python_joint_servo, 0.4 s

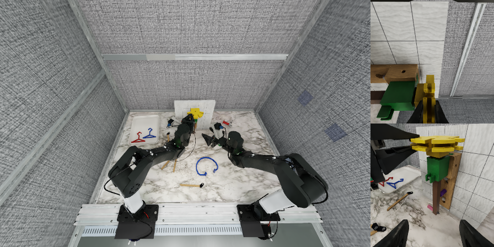R joints 25 93 37 46 -16 -2, 390 -69 178, 74 65 -17, 66 -75 0, 67. L joints -39 104 58 46 -26 -89, 451 34 254, 97 -23 2, -2 0 100, 14. Camera -57 67 796, 64 0 -77, 0 -100 0
right.servo_j([0.436, 1.626, 0.650, 0.797, -0.279, -0.043])
right.gripper.move(0.067)
left.servo_j([-0.679, 1.810, 1.015, 0.804, -0.445, -1.561])
left.gripper.move(0.014)

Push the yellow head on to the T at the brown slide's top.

left.servo_j([-0.674, 1.818, 1.021, 0.807, -0.439, -1.562])
left.gripper.move(0.027)
